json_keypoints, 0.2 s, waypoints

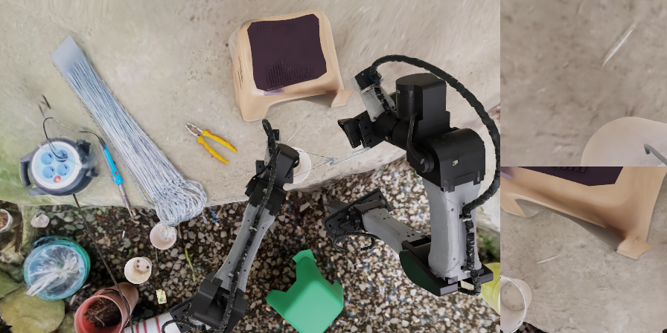R 274 -318 324, 48 2 -87, 1 -100 -1, 83. L 271 -140 82, 22 -36 -91, -51 -84 21, 9. Camera 274 -43 982, 3 -2 -100, -50 -86 0
{"right": {"points": [215.7, -319.6, 428.9, 273.3, -265.8, 324.6, 274.3, -369.3, 323.2]}, "left": {"points": [245.0, -97.3, 190.6, 263.7, -152.3, 84.6, 278.5, -127.9, 78.5]}}

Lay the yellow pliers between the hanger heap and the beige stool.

{"right": {"points": [215.9, -319.6, 428.9, 273.5, -265.7, 324.6, 274.4, -369.3, 323.1]}, "left": {"points": [247.1, -97.7, 168.4, 270.5, -144.1, 59.8, 280.4, -127.1, 56.5]}}
